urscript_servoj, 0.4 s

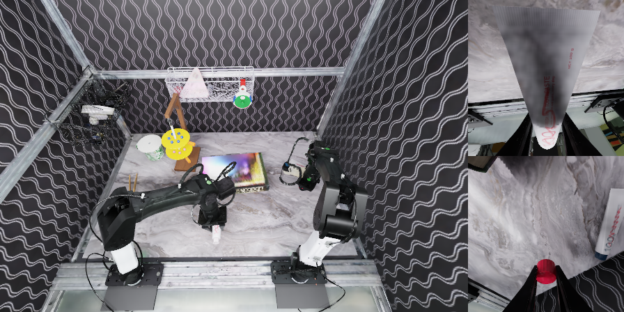R joints -13 98 74 -61 -2 -69, 318 -372 97, 10 1 -99, 81 -57 8, 27. L joints -57 105 81 -67 17 -59, 141 1 93, -26 -14 -96, 4 -99 13, 37. Camera -126 -70 867, 63 0 -78, -1 -100 -1
servoj([-0.2235, 1.7028, 1.2835, -1.0592, -0.0356, -1.1970]) # right
rq_move(178) # right
servoj([-0.9925, 1.8358, 1.4079, -1.1626, 0.2981, -1.0259]) # left
rq_move(150) # left

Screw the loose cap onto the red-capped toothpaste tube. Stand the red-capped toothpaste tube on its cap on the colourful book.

servoj([-0.0846, 1.5657, 1.2377, -1.0762, -0.0566, -1.2924]) # right
rq_move(255) # right
servoj([-0.8480, 1.6992, 1.3463, -1.1656, 0.4653, -1.1005]) # left
rq_move(255) # left
